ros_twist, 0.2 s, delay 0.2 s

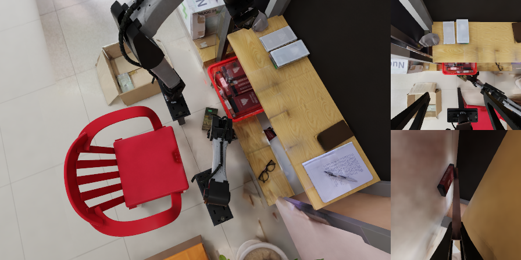R 309 -26 100, 88 -42 -22, 28 9 96, 12. L 279 277 766, 47 -1 -88, 0 -100 1, 93. Camera -26 -98 1232, 8 19 -98, 93 -37 0

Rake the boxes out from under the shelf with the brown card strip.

right_twist: {linear: {x: 0.006, y: -0.013, z: -0.016}, angular: {x: 0.08, y: 0.08, z: 0.03}}
right_gripper: {position: 0.000}
left_twist: {linear: {x: 0.000, y: 0.000, z: 0.000}, angular: {x: 0.00, y: 0.00, z: 0.00}}
left_gripper: {position: 0.093}
